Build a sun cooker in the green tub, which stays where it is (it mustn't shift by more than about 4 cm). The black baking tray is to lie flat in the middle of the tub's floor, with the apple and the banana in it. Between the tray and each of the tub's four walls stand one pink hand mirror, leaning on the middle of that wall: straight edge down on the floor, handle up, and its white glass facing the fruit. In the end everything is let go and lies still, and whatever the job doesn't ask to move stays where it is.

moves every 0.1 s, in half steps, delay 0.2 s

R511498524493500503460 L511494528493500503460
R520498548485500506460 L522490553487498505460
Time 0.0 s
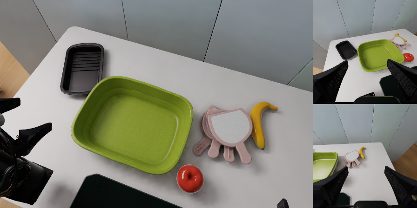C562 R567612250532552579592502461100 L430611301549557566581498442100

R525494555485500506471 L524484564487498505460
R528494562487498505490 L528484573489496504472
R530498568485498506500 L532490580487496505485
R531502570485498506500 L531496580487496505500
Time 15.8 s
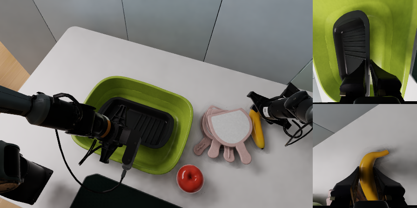C562 R588676334497590544575531441035 L475664305524595521466529410009

L499504503
L496502501
L494502502
L494502502
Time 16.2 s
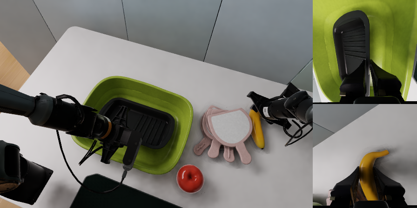C562 R588676334497590544575531441035 L475665305525594521466529410009

L494502502
L496502501
L496502501
L496502501
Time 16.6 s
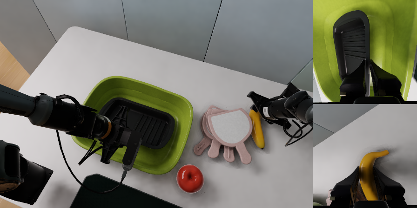C562 R588676334497590544575531441035 L475665305525594521466529411009

hold
hold
R500486500 L498502501501498502529
R498474501 L498500501501498502529
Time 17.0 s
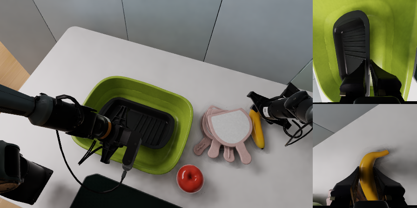C562 R588676334497590544575531441035 L475665305525594521466529411009

R500448500 L498500501501500502521
R501424504
R492408512505492496490 L495488498
R481404522506480493490 L494476496
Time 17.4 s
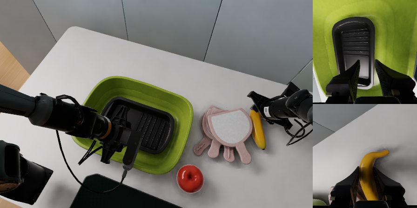C562 R587673333496591542575530441035 L475665305525594522467529410037

R471408526508474493490 L496466495
R451426523504470494490 L498454494
R434442519503468497490 L498446494
R422452515501468497490 L497442493
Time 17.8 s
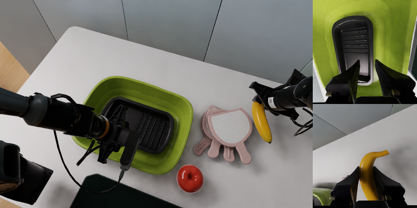C562 R582659336493590543581530450035 L473662305523595522465529411037

R417460512501470497490 L501436508503494490500
R415464513502472499490 L504430526506490483500
R415466513502472499490 L506424538509486477500
R445472512504480499490 L507446529506490483500
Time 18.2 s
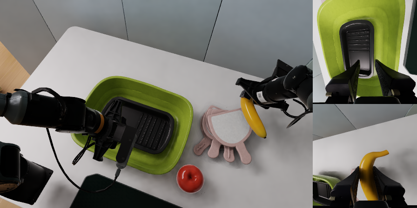C562 R570655336487591540588529463035 L473654305525594524467531411037

R444472511504480499490 L503444531506490483523
R435472510504478499490 L503438535509488479523
R420470509504474500490 L503424542510486475512
R441474508504480500490 L503444531507488480500
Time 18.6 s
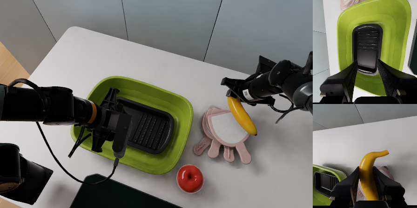C562 R559654337482591537592529474035 L473645311532590529475538411054

R443474507504480500490 L501442532508488482500
R434474506504478500490 L498434533509488479500
R417472506503476501490 L497420542512484474500
R438476506503482501490 L499440530510488481500
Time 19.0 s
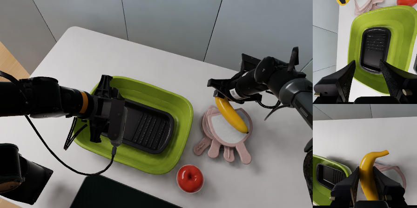C562 R547652336477592533595529487035 L473635316540584536485545412060

R437478503503482503490 L496440529510490481500
R432484500503480501490 L492432531509488479500
R418484499503474501490 L491416538512486476500
R436486501503480501490 L495436527510490481500
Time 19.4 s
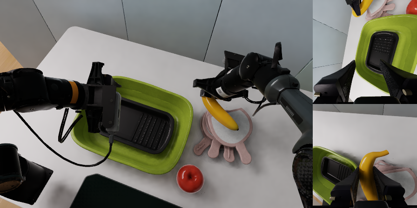C562 R536650336473592530596529497035 L472626322545578544496551414060

R435490499501480502490 L492438524510490481500
R430494497501480504490 L488434526509488479500
R414494494501474504490 L489420532512486476500
R437494496501482504490 L492438524509490479500
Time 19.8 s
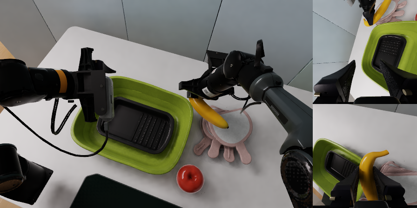C562 R526649335470592527595529508035 L470619325549572549504555416060

R437496496501480502490 L491442521508492482500
R430498495501478502490 L491438521510492481500
R415500492501474502490 L490426523511490479500
R435498493501480504490 L496442517508492482500
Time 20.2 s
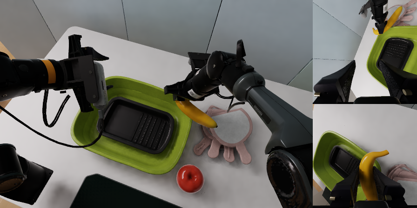C562 R515650333467592522594530519035 L468611329551566555513558419060

R435500493501480504490 L495446515508492482500
R430502490503478503490 L491446516508492482500
R416504487503474503490 L489438517509492479500
R436500490501480504490 L492446514508494482500
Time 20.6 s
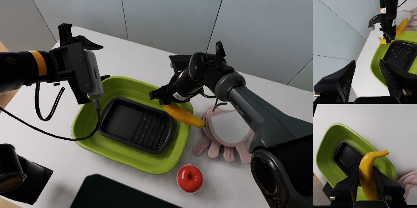C562 R504651331464592517591530530035 L467604332552561560520559422060

R436504490501480504490 L495450510509496484500
R431508488503478503490 L497450510509496484500
R419512484504474505490 L495446510511496483500
R437506487504480505490 L497452510509496484500
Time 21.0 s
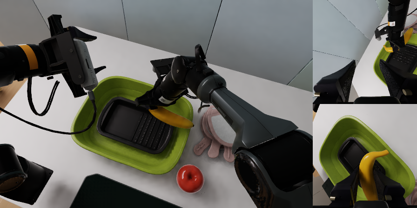C562 R493653328462592513586530541035 L465599334553556564526560425060

R436506488504480505490 L497456508507496485500
R431510488504478505490 L498458507508496486500
R424514486504476505490 L497458508508496486500
R439508487504480505490 L498462507506498487500
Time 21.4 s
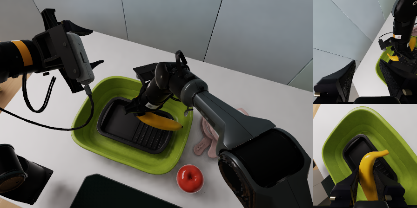C562 R483656324460591508580530552035 L464595335554553566530561427060

R448506488504484505490 L498466505507500489500
R456504491504486505490 L501468502507500489500
R457502493505488507490 L503470501505500490500
R460502496505488507490 L503472501505500490500
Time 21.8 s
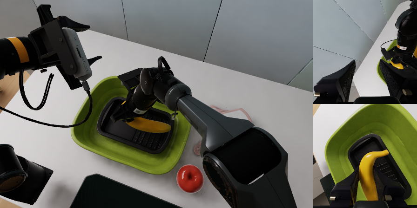C562 R474660321459591504573530561035 L463593336554551567532562428060

R465500498505490507490 L501472502505500492500
R469496503504492505490 L503474501505500492500
R472496504504494505490 L503472501505500492500
R474494504504496505490 L503478501503500492500
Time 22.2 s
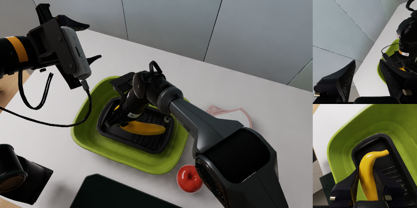C562 R469662318458591501568531566035 L463593336554550568533562428060

R475496501504494505490 L501484502502500495500
R475496501504494505490 L500492500
R480494503504496505490
R485492506
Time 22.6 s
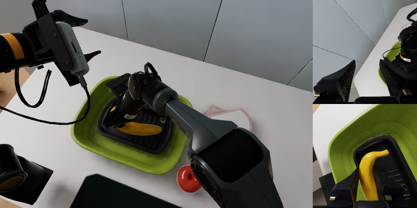C562 R466663317457590500566531569035 L463589336556547569535562430060

R488490509
R488490509
R488490509
R492492507
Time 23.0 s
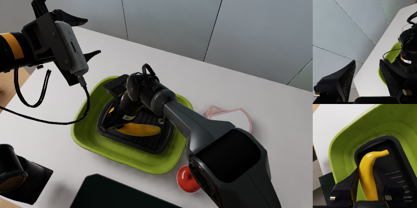C562 R466663317457590500565531569035 L463589336556547569535562430060

R495494504
R497498503
hold
hold
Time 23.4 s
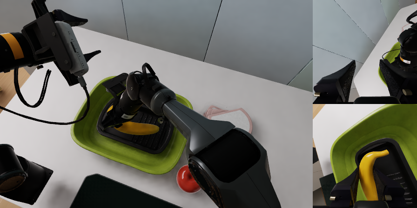C562 R465662318455589501565531569035 L463589336556547569535562430060

hold
hold
R497518499498502501490
R497530499
R497530499
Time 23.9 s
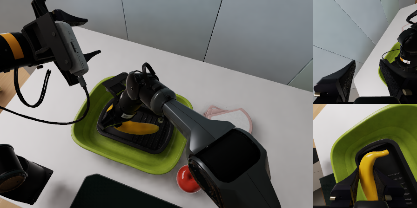C562 R464662318455589502565531569035 L463589336556547569535562430060

R501532497497502499490
R502530495
R502530495
R502526495
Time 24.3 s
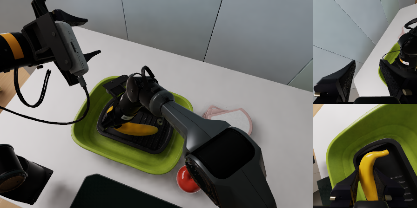C562 R464666319455589502565532569035 L463589336556547569535562430060

R502524495
R504524494
R504522494
R504520494
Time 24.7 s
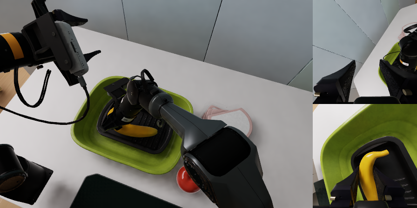C562 R463669319455589502566532568035 L463589336556547569535562430060

R504518494
R504512494
R504510494
R504508494
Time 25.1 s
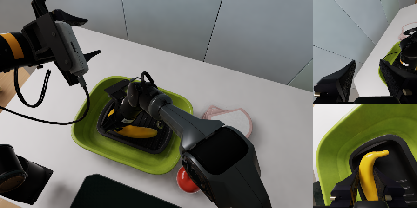C562 R463671319455589502566532568035 L463589336556547569535562430060

R504506494
R504506494
R504506494
R505506496
R503504497
hold
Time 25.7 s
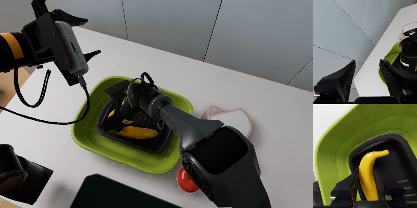C562 R464672318455589502566532568035 L463589336556547569535562430060

hold
hold
hold
R500500500500500500514
R500500500500500500514
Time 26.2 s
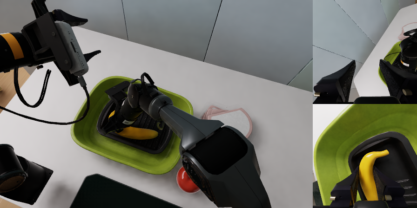C562 R464672318455589501566532568035 L463589336556547569535562430060

R500500500500500500509
hold
hold
hold
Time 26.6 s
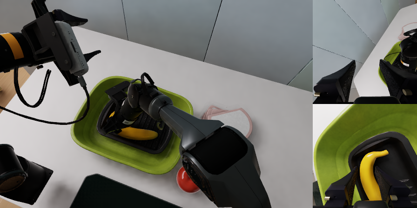C562 R464672318455589501566532568048 L463589336556547569535562430060

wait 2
R508480499
R515458499
R523432500
R528412500
R528430500
R552454502501506497500
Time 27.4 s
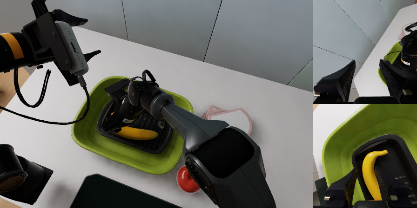C562 R465666318454589501565532569048 L463589336556547569535562430060

R574472502500510496500
R591478504502512493500
R567482509504508494500
R566480509507508495500 L520520490493506505540
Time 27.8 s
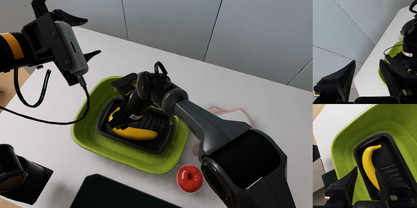C562 R474659316456590501568533565048 L463589336556547569535562430060

R575480506507508495500 L542540480486512509540
R586478501506510493500 L558556472479516512525
R564482506505508496500 L543548479481512512506
R566482505507508495500 L544552475479512512500
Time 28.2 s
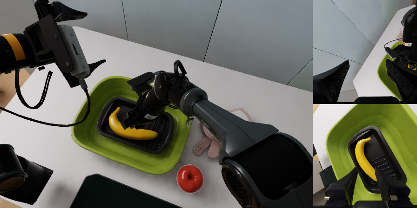C562 R484657316458591504571531563048 L466590335558548566532561427096

R573482500507508495500 L550560468480514516500
R586480495506510493500 L560564460479518517500
R566484500507508495500 L544552470482512513500
R568484500506508493500 L542550469482512513500
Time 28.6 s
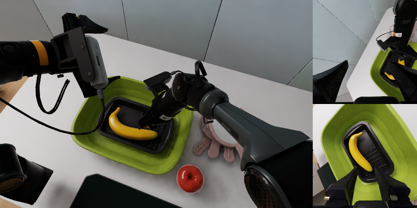C562 R495655315460591507575528559048 L474599331559559555522554419099

R574484498508510493500 L548554463482514515500
R584484491508512493500 L556564455479518519500
R567486496507508495500 L540552465485512516500
R569490495507508495500 L539552462485512516500
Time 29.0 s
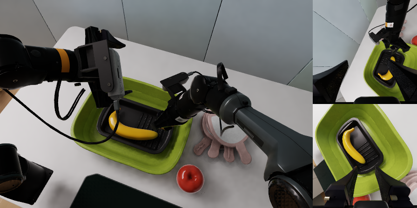C562 R506653314463592511579525556048 L482606326558567545513547413099

R576494491508510493500 L543556456485512516500
R587496486508512493500 L551564448481514518500
R566496492506510493500 L536550460484510515500
R565498490506510493500 L536550459484510515500
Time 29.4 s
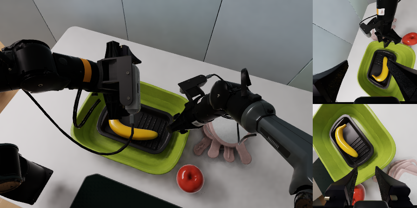C562 R519653311466593516584522550048 L490615319556576534501540408099

R572502487507512491500 L538554453484512515500
R585506481507512491500 L544564442483514517500
R566504488505510492500 L532550456487512516500
R563504487505510492500 L532550454487512516500
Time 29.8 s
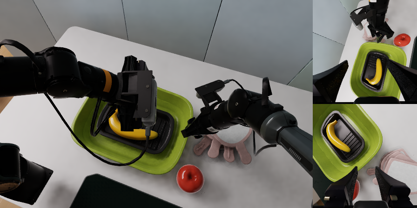C562 R528653309470593519587519546048 L496621313553581526495533406099

R570504482507512491500 L534554449487512516500
R581508476507514491500 L539562440486514518500
R563504485505510492500 L527550453489510515500
R558504484505508492500 L526550451489510515500
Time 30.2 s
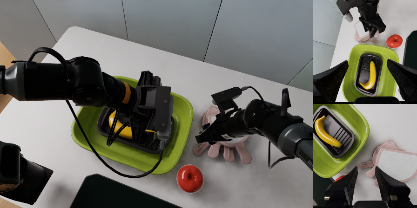C562 R538655305475594523590515540048 L502628306549586517488526404099

R561504481507510491500 L529554446489510515500
R572506475507512489500 L533564436487514518500
R556502483505508492500 L522550451490510514500
R552502485505508492500 L521550449490510514500
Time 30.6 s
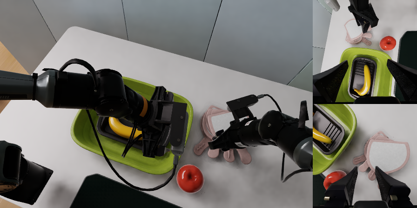C562 R548657301480594526593511534048 L508635299544589509482519403099

R553502482505510492500 L524554444489510515500
R558504478505510492500 L527560436487512516500
R545502483505508492500 L519550448490510514500
R536500486503506492500 L513544455492510514500
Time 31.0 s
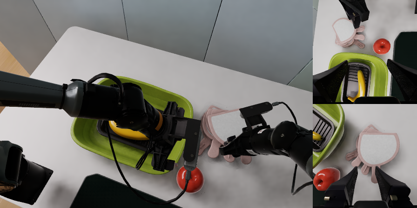C562 R556658298484594529596507529048 L513643291539592502477512403099

R529498491504504494500 L510540458493508511500
R527498492502504495500 L508538460493508511500
R521498492502504495500 L505536464495508510500
R517496494 L503530469497506510500
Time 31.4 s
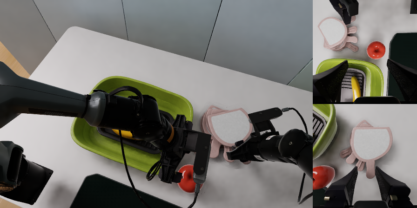C562 R561659295488594531597504525048 L517649284535594496473506404099

R518496495 L500528472497506508500
R516496496 L500526477497506508500
R514496497503502497500 L498524477497504508500
R513498495 L500522477497506508500
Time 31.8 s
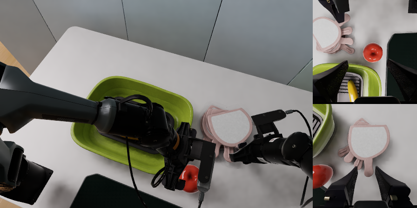C562 R563659294489594531597503524048 L518651281533594494471504404099

R514498497 L500522477498506507500
R512496498 L497520480498504507500
R509496501 L492518486498504507500
R507496502 L491514488498504507500
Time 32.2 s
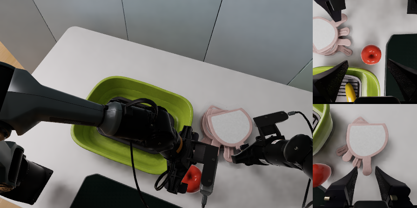C562 R564659293490594531597502524048 L520653279532594492470502405099

R504496500 L492514490500504506500
R504496500 L492514490500504506500
R504496500 L490514491500502506500
R504496500 L491512493
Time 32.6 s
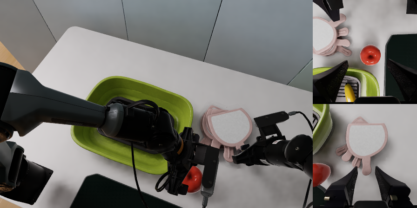C562 R565659293491594532597501525048 L520654279531595492470502405099

L494506496
L496504500
L496504501
hold
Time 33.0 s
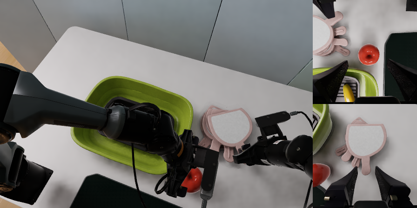C562 R565659293491594532597501524048 L519655277530595491469501405099

hold
R500516504 L503528490
R500530506 L506550483
R498532505 L508552482
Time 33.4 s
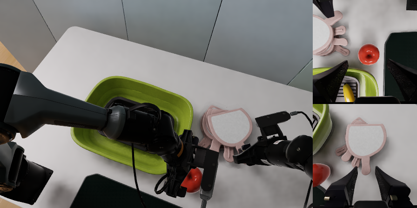C562 R565659293491594533597501524048 L519656277529595491469501405099

R497534503 L513548489
R495532504 L518538495
R495532504 L518534497
R495528504 L518526497
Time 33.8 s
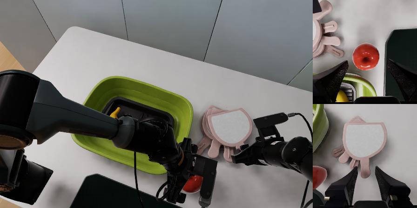C562 R565662294492594534597500523048 L519664275527596491468500405099

R494524502 L516520498
R496520500 L516514498
R494520500 L518512497500500494500
R494520500 L518510497500500494500
